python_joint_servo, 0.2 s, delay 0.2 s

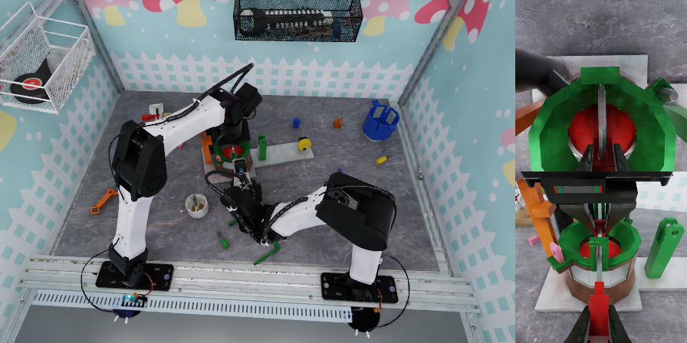R joints 69 104 44 33 51 22, 273 40 108, 93 24 -29, 25 -97 -1, 14. L joints -36 119 106 -64 -15 -48, 395 72 117, 33 8 -94, 24 -97 0, 16. Camera -198 -32 845, 56 2 -83, 5 -100 1
right.servo_j([1.202, 1.809, 0.771, 0.574, 0.888, 0.381])
right.gripper.move(0.014)
left.servo_j([-0.632, 2.075, 1.858, -1.114, -0.268, -0.845])
left.gripper.move(0.016)

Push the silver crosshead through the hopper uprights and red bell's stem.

right.servo_j([1.172, 1.839, 0.800, 0.592, 0.861, 0.355])
right.gripper.move(0.000)
left.servo_j([-0.632, 2.075, 1.858, -1.115, -0.268, -0.845])
left.gripper.move(0.000)
